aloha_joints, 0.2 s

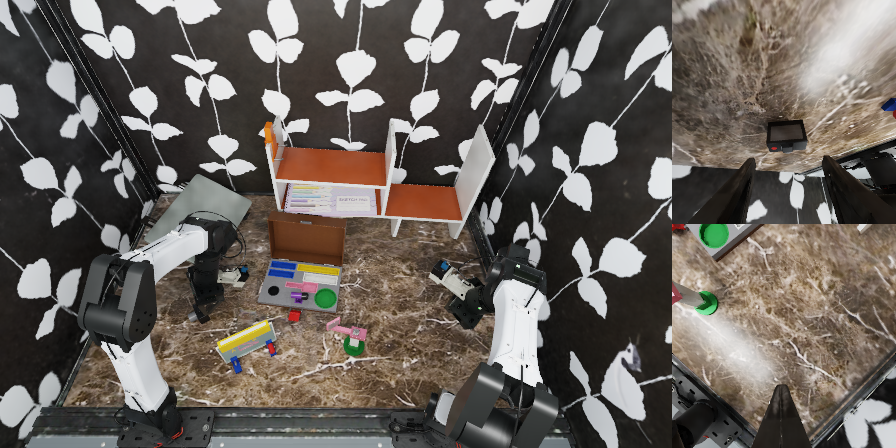R joints -27 72 62 -72 -24 -71, 228 -343 153, 29 30 -91, 71 -70 0, 0. L joints -13 108 79 -75 -13 46, 285 278 65, -20 27 -94, -86 -50 4, 70. Camera -131 -64 882, 65 -1 -76, 0 -100 2
[-0.229, 1.892, 1.371, -1.315, -0.234, 0.795, 0.72, -0.472, 1.262, 1.074, -1.252, -0.411, -1.237, 0.00]

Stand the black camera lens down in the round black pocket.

[-0.255, 1.963, 1.436, -1.381, -0.320, 0.720, 0.73, -0.472, 1.262, 1.074, -1.252, -0.411, -1.237, 0.00]
